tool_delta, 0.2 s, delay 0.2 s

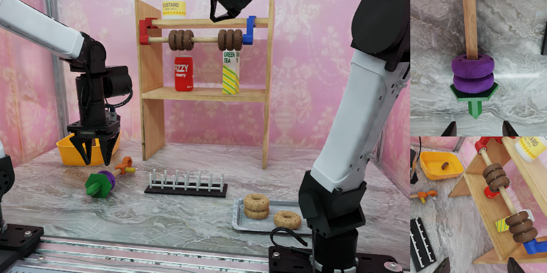R 35 -76 783, -43 47 77, 53 -56 64, 52. L -253 258 781, 2 100 3, 98 -1 -18, 44. Camera 358, 0 25 97, 100 0 0

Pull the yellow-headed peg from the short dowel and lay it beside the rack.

R500500500500500500501 L484492506502491499501
